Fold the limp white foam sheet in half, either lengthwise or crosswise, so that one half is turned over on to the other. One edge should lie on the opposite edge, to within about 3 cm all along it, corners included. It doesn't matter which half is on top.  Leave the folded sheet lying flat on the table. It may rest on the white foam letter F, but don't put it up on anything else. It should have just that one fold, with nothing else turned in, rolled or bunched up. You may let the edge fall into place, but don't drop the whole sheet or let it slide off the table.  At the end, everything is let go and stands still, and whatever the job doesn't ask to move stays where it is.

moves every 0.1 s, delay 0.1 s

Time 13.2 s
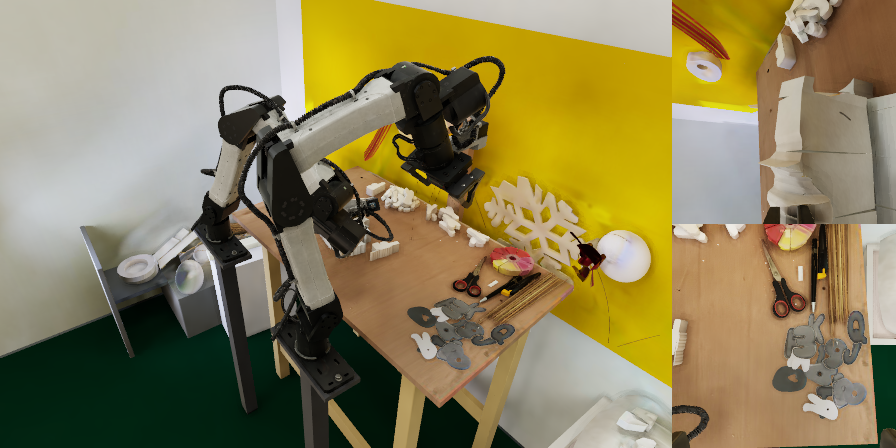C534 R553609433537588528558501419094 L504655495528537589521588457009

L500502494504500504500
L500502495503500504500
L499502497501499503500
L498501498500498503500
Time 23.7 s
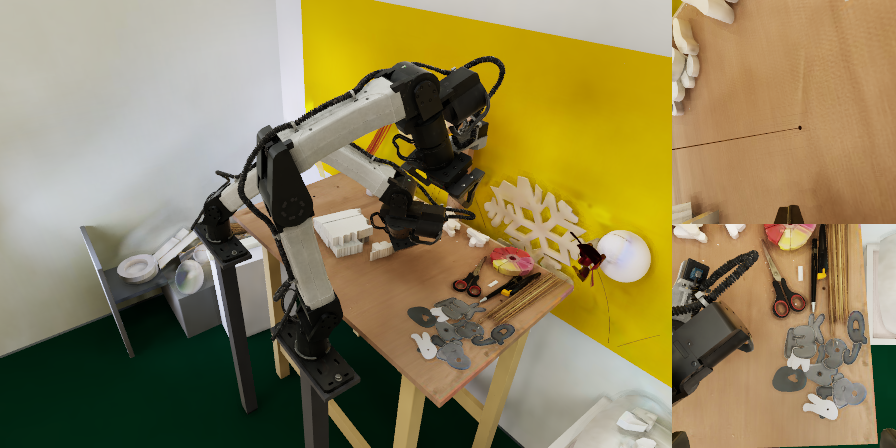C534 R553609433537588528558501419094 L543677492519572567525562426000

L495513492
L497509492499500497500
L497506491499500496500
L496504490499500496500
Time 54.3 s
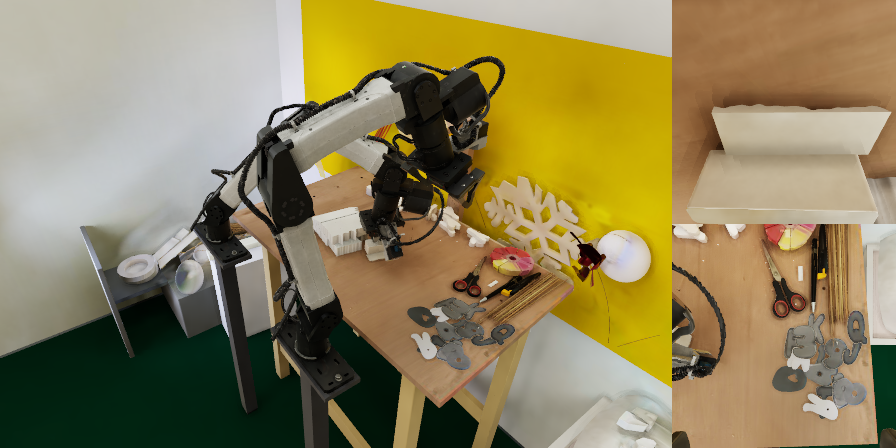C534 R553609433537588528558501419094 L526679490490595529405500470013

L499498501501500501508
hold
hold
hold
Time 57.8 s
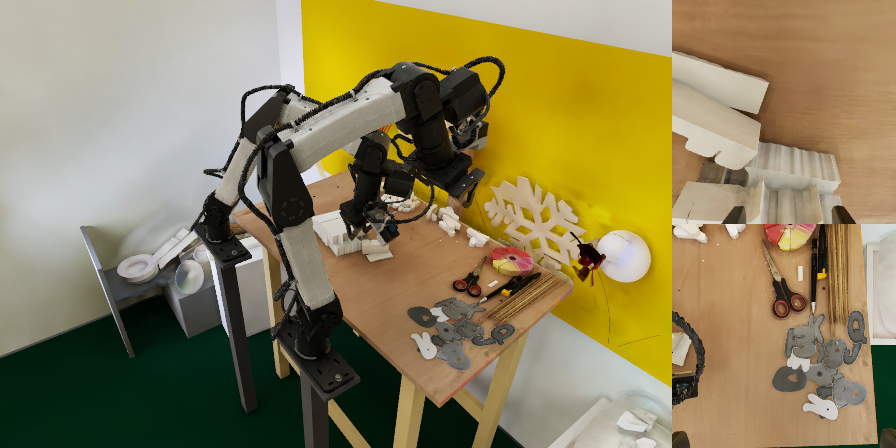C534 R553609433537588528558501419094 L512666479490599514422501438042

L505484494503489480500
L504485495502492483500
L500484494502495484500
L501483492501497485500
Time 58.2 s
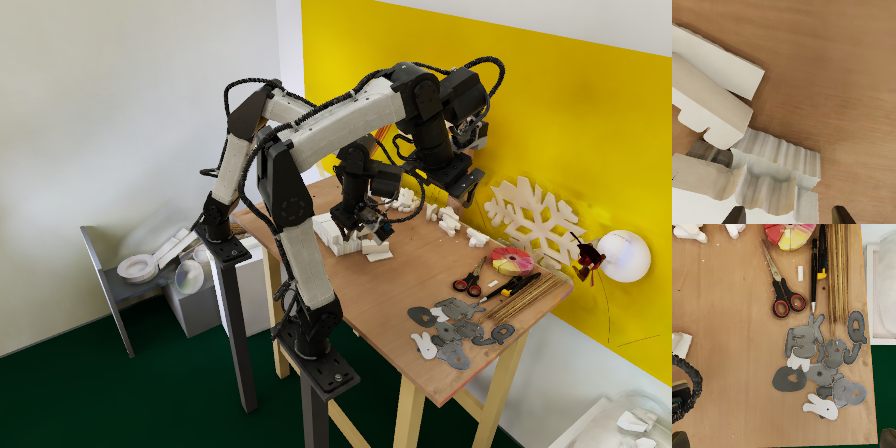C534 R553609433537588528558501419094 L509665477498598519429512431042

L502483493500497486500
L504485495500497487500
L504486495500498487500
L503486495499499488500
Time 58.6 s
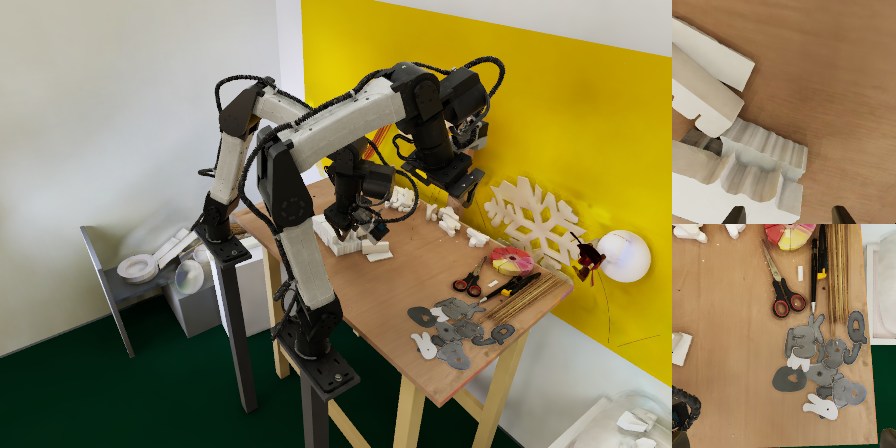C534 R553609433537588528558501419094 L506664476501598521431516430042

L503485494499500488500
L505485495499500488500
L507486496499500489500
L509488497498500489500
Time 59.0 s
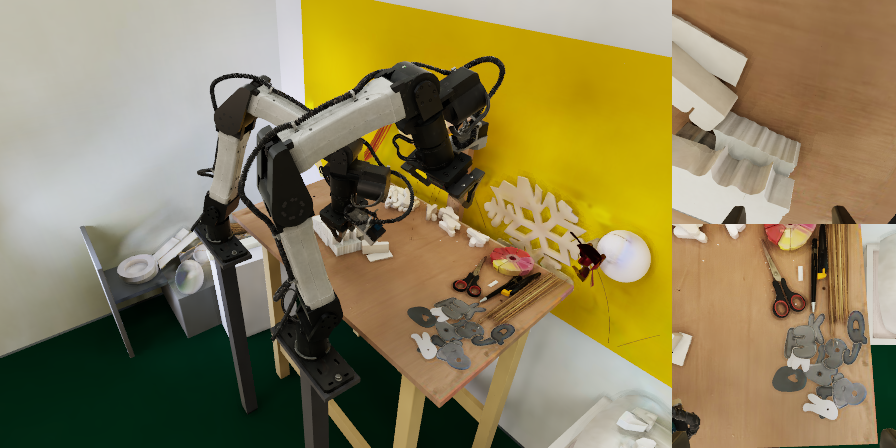C534 R553609433537588528558501419094 L505663474503597522431518430042

L509488498498500490500
L509488498498500490500
L509488498498500490500
L508489498498500491500
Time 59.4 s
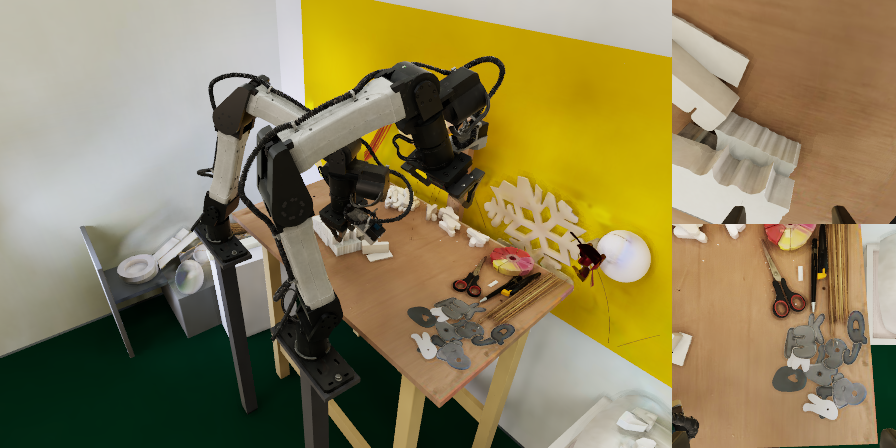C534 R553609433537588528558501419094 L505662474506597522432520430042

L507493498499500494500
L504498499500500497500
L502501500
hold
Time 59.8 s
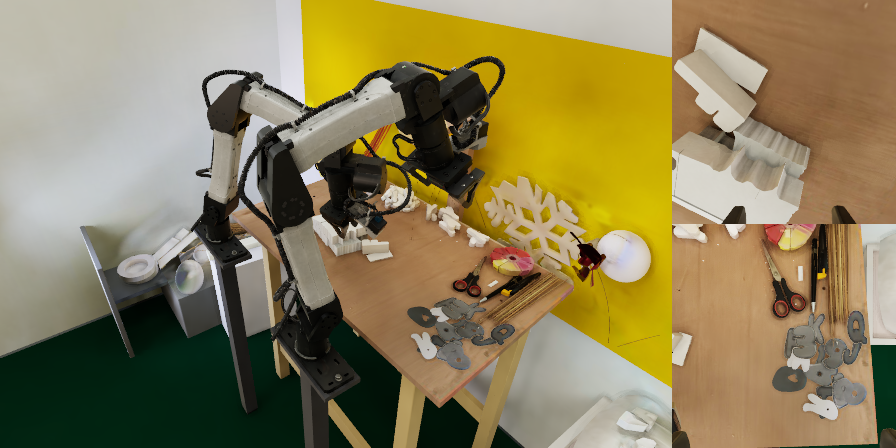C534 R553609433537588528558501419094 L507660474512597521433524429042

hold
hold
L499502500
hold
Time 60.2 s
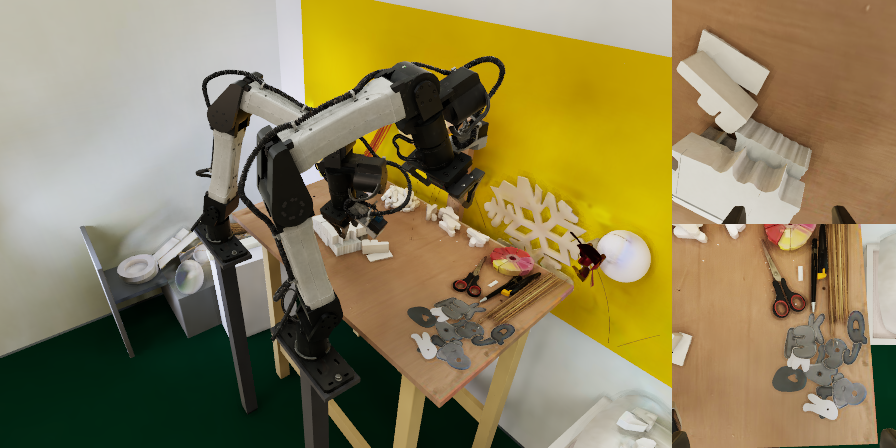C534 R553609433537588528558501419094 L507660474513597521433524429042

hold
hold
hold
hold
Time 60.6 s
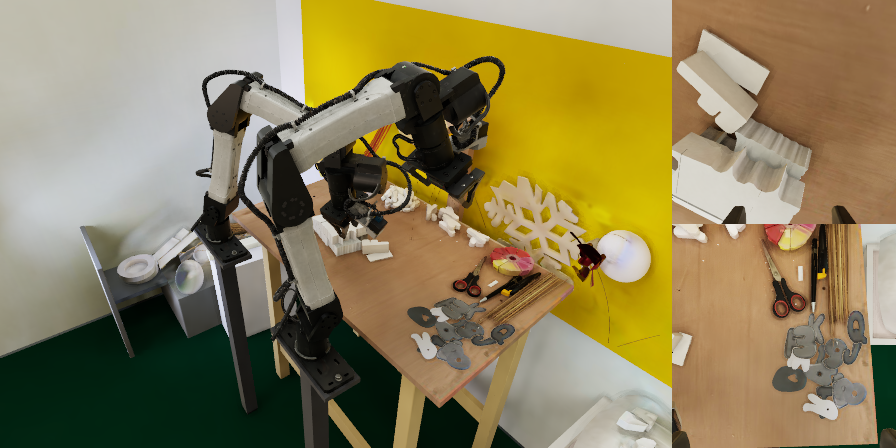C534 R553609433537588528558501419094 L507660474513597521433524429042

hold
hold
hold
hold
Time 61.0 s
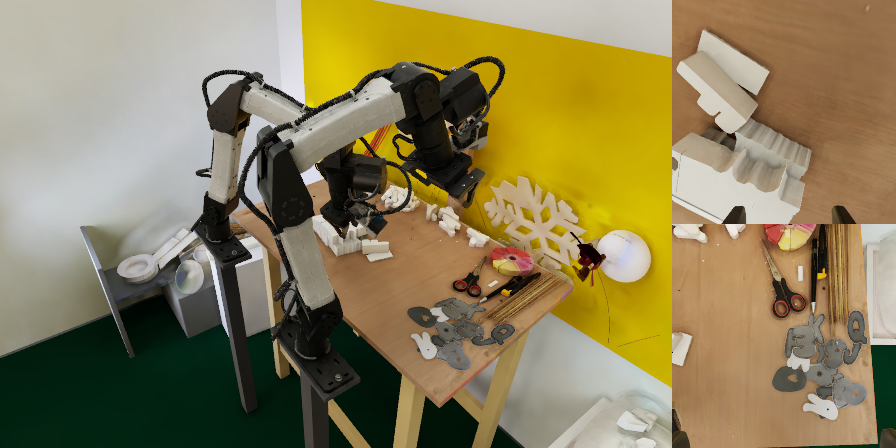C534 R553609433537588528558501419094 L507660474513597521433524429042

done
